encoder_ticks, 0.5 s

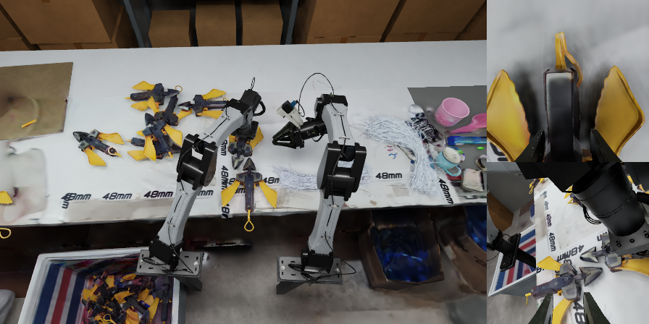R joints -4 125 111 -94 -62 -80, 384 -105 185, -9 89 -44, 88 -14 -45, 30. L joints -26 142 127 -57 -4 -12, 506 2 38, 30 -7 -95, -22 -98 0, 44. Camera -154 -6 969, 49 1 -87, 4 -100 1
2007,3473,3308,980,1340,1139,30,1758,3669,3494,1401,2003,1908,44

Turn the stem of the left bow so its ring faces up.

2007,3473,3308,980,1340,1140,30,1758,3687,3477,1418,1998,1897,44
